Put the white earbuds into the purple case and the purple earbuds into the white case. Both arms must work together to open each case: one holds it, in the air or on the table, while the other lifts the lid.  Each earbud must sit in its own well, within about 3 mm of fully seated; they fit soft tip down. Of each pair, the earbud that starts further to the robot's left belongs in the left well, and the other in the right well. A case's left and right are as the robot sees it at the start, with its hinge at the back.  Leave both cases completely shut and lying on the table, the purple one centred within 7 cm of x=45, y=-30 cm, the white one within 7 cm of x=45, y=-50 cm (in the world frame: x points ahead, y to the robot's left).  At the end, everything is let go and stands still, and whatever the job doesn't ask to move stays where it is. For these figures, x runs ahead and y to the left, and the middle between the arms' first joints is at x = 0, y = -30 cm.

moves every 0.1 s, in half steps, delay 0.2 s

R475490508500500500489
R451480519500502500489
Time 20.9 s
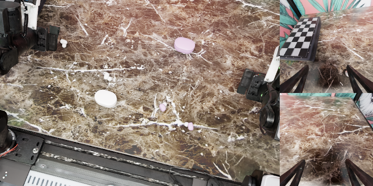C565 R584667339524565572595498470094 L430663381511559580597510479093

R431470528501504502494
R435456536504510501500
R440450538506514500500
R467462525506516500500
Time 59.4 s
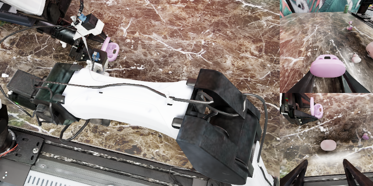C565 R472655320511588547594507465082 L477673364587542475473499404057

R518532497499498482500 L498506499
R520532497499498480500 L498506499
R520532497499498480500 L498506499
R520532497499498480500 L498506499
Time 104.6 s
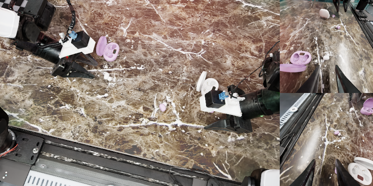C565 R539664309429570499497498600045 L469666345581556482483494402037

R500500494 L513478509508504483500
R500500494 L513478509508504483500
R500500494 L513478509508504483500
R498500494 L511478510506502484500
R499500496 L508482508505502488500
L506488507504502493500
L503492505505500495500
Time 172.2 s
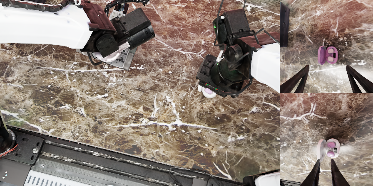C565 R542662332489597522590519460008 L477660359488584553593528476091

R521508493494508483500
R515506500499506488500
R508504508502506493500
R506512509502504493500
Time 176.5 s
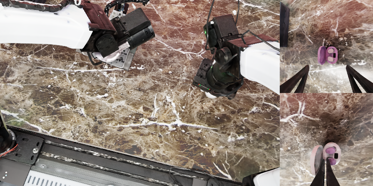C565 R546667333496598521589513456002 L477660359488584553593528476091

R499472490506486521500
R495480489505486517500
R490484492504488514500
R490486494503490510500
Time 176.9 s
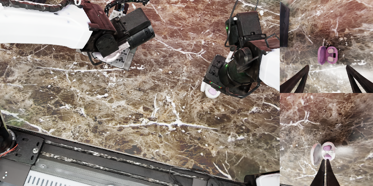C565 R548663332488596525588522458002 L477660359488584553593528476091

R493486496502492508500
R493486498502494508500
R495486497502494508500
R496486499502496506500
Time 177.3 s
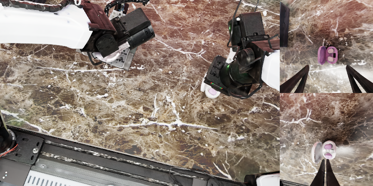C565 R548663332486596525588524460002 L477660359488584553593528476091

R496486499503496505500
R496486499503496505500
R496486499503496505500
R496486499503496505500
R496486499503496505500
R496486499503496505500
R496488499503496505500
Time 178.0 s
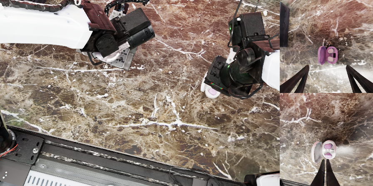C565 R547663332485596525588524460002 L477660359488584553593528476091

R496494499
R498498499
hold
hold
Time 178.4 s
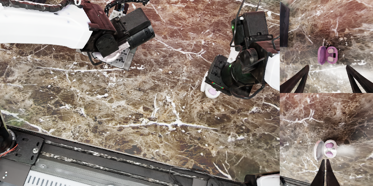C565 R547661332483595526589527462002 L477660359488584553593528476091

hold
R501504496498500501496
R504508493
R507512488497502497500
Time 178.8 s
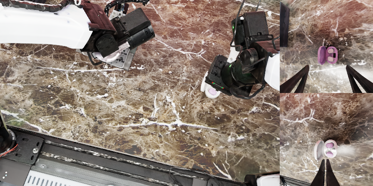C565 R547661332483595526589527462000 L477660359488584553593528476091

R509514487
R508512490
R507508496
R506508500503502495500
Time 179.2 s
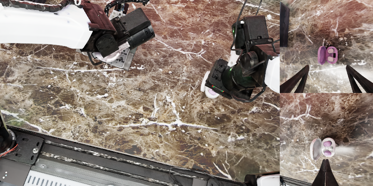C565 R548663329483596524588526461000 L477660359488584553593528476091

R508510506503502495500
R508510506503502495500
R506510509503502495500
R504508509503502495500
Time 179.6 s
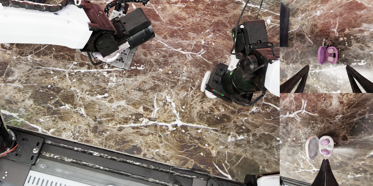C565 R548665328483596523588525461000 L477660359488584553593528476091

R504506509503502495500
R504506507503502495500
R504506507
R504506507
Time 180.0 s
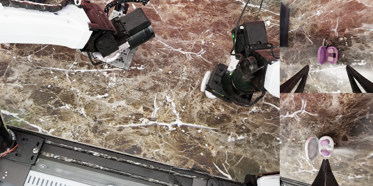C565 R548665328483596524588525461000 L477660359488584553593528476091

R504504507
R504504507
R504504507
R504504507
R504504507
R504504507
R504504507
R503504505
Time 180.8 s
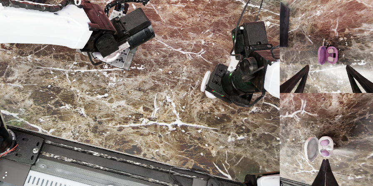C565 R548665328484596524589525461000 L477660359488584553593528476091

R503504503
R502504501
R502504499
R500504500
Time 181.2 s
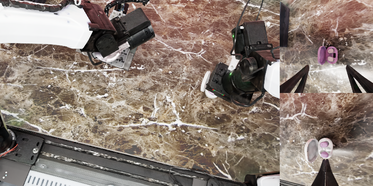C565 R549665329485596525589524461000 L477660359488584553593528476091

R500504500
R500504500
R500504500
R500504500
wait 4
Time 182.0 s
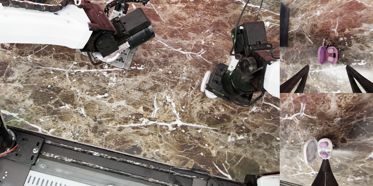C565 R549666329485596525589524460000 L477660359488584553593528476091

hold
R500502500498500501514
R500504500498500501506
R499506502496500499500
R495506505
R494504510
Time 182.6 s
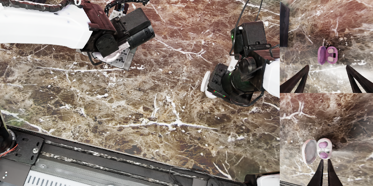C565 R549667328486596523589523460003 L477660359488584553593528476091

R493500514500498500500
R492496517
R490496519500496500500
R490498517
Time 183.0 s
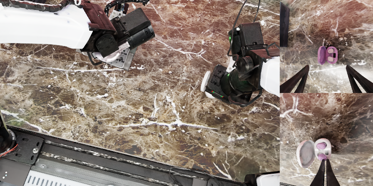C565 R549668329486597521588522459003 L477660359488584553593528476091

R489500515
R492500510498496501500
R492500510
R494500508
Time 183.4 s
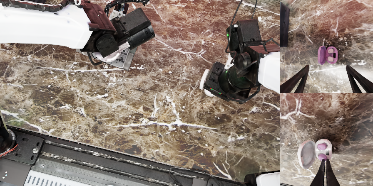C565 R548668330486597521589522459003 L477660359488584553593528476091

R495502503
R494502502
R494500502
R494500502
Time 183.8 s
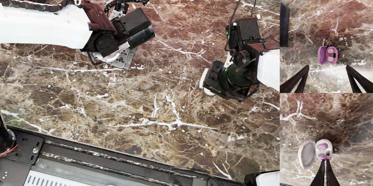C565 R548668331486597521589522460003 L477660359488584553593528476091

R494500502
R494500502
R494500502
R496502501
R498502499
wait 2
R498496499
R498492499499500496500
R496484501500500492500
R497478505499500488500
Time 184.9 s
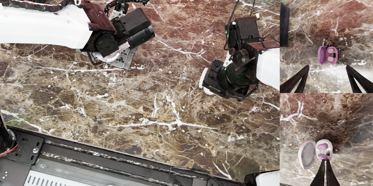C565 R548668332486597521589521460003 L477660359488584553593528476091

R498476509501502487500
R503476512501504487500
R504480507501504489500
R505482505500504492500
